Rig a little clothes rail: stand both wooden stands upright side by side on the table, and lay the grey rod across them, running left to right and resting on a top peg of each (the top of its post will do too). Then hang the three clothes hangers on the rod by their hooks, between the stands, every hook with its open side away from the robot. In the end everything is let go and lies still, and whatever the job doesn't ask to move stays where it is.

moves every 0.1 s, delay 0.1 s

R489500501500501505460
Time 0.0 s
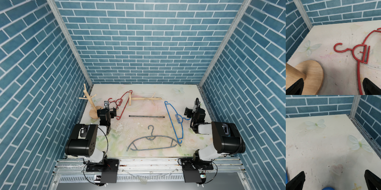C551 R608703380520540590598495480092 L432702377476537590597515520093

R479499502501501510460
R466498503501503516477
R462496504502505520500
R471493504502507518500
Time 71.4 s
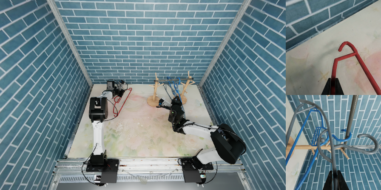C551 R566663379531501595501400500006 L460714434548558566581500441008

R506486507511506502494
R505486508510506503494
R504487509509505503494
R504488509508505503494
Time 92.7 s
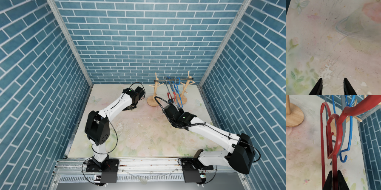C551 R565677360528558577587452505007 L471685367462586534589525538033

R482481534505494509494
R483481532505494509494
R483482531505493508494
R483482530506493508494
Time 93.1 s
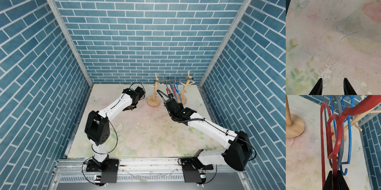C551 R564674367525558578589455505007 L471685367462586534589525538033

R483483528506494507494
R484485523505494507494
R484486522505494506494
R486486520505495506494
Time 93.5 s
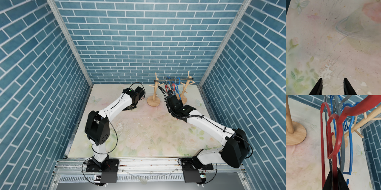C551 R563672373522557579591458505007 L471685367462586534589525538033

R486486520505495505494
R486486518504495505494
R486486518504495505494
R487487518504496505494
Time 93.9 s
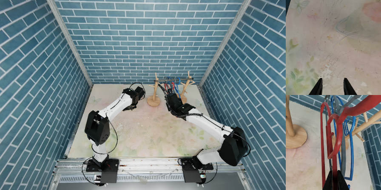C551 R562672375521556580591458506007 L471685367462586534589525538033

R487488519504496505494
R487489516504496505494
R488488513504496505494
R488488511504496505494
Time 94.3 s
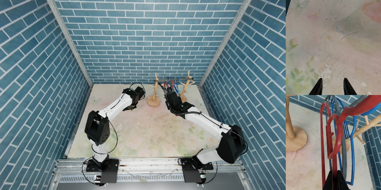C551 R561672378521557580591458506007 L471685367462586534589525538033

R489488510504496505494
R489488510504496505494
R489489510504496505494
R490490509504497504494
R493493506503498503494
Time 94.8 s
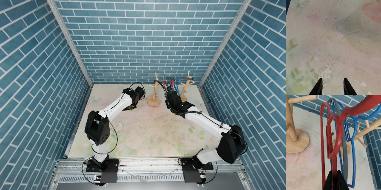C551 R560670379518555581592461507007 L471685367462586534589525538033

R496497503
hold
hold
hold
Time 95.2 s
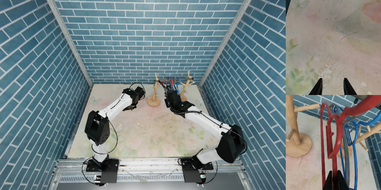C551 R558669381515554583592463508007 L471685367462586534589525538033

hold
R500500508
R499500517500499500494
R499501522
R498501522501499501494
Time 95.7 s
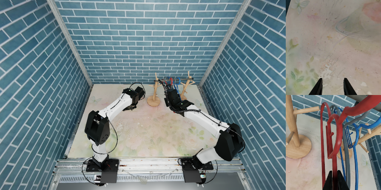C551 R558669384515554583592463507007 L471685367462586534589525538033

R497501517
R496501514
R497502511
R498503510
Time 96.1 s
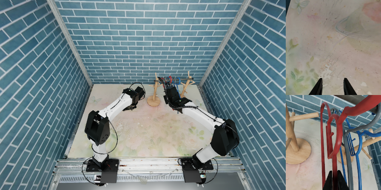C551 R557670389515554583593463508007 L471685367462586534589525538033

R498504509
R498505508
R498506508
R499506507
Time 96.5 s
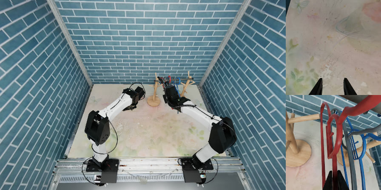C551 R557672392514554583593463508007 L471685367462586534589525538033

R499507507
R499508506
R499509505
R499511504
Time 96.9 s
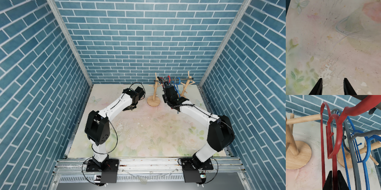C551 R556673394514554583593463508007 L471685367462586534589525538033

R500513501
R501515499
R502516497
R503518496
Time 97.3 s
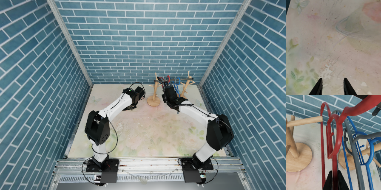C551 R556674395514552584593464507007 L471685367462586534589525538033

R503518495
R503519494
R502516495
R502512496
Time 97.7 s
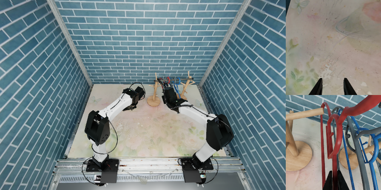C551 R556677395514553584593464508007 L471685367462586534589525538033

R501509496
R501509496
R502510496
R502510496
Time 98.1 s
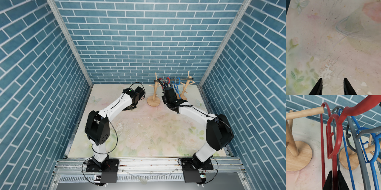C551 R556677395514552584593464507007 L471685367462586534589525538033

R502509496
R501505497
R500502499
hold
